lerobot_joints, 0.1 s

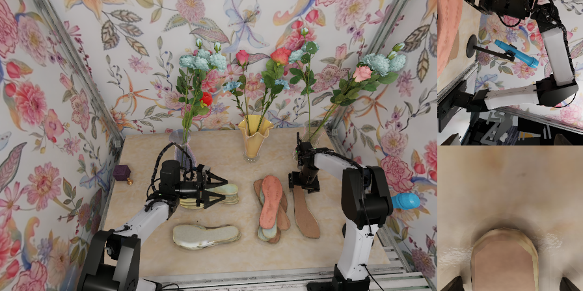R joints 2 119 82 -54 0 15, 383 -283 16, 0 0 -100, -21 -98 0, 74. L joints -15 88 47 17 75 -81, 287 60 223, -1 -99 -11, 22 -11 97, 72. Camera -80 79 883, 65 -2 -76, -5 -100 -2
{"right_j1.pos": 2.5, "right_j2.pos": 118.9, "right_j3.pos": 82.4, "right_j4.pos": -53.9, "right_j5.pos": -0.2, "right_j6.pos": 14.8, "right_grip.pos": 80, "left_j1.pos": -14.8, "left_j2.pos": 87.8, "left_j3.pos": 47.1, "left_j4.pos": 16.8, "left_j5.pos": 74.7, "left_j6.pos": -80.8, "left_grip.pos": 77}

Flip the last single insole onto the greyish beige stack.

{"right_j1.pos": 2.5, "right_j2.pos": 118.9, "right_j3.pos": 82.4, "right_j4.pos": -53.9, "right_j5.pos": -0.2, "right_j6.pos": 14.8, "right_grip.pos": 80, "left_j1.pos": -14.3, "left_j2.pos": 88.2, "left_j3.pos": 47.2, "left_j4.pos": 19.6, "left_j5.pos": 75.2, "left_j6.pos": -82.4, "left_grip.pos": 78}
